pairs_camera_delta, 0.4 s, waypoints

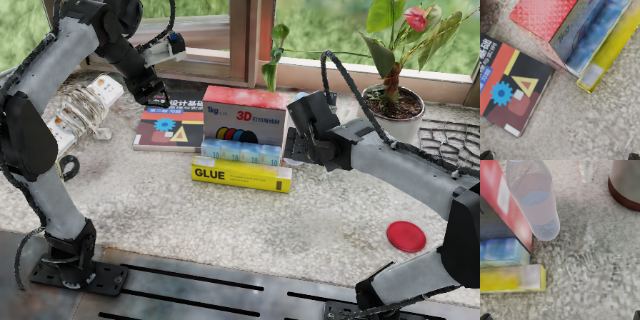R 166 -26 952, 10 -4 99, 98 18 -9, 92. L -179 -154 962, 40 39 83, 41 73 -54, 89. Camera 833, 2 -73 -68

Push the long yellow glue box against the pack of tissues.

done
